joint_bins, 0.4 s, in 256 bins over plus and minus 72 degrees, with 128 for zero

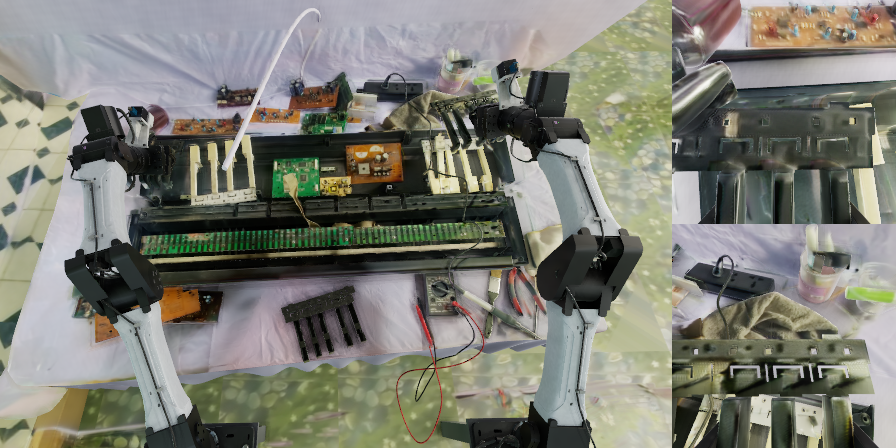R joints -3 143 139 -35 -13 -10, 667 -304 175, 77 19 -61, 24 -97 -1, 66. L joints 18 154 153 -55 12 17, 616 475 88, 58 -3 -82, -4 -100 1, 64. Camera 58 43 842, 44 0 -90, -2 -100 -1

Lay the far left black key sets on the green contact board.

134 106 92 137 137 134 130 129 122 124 119 126 130 128
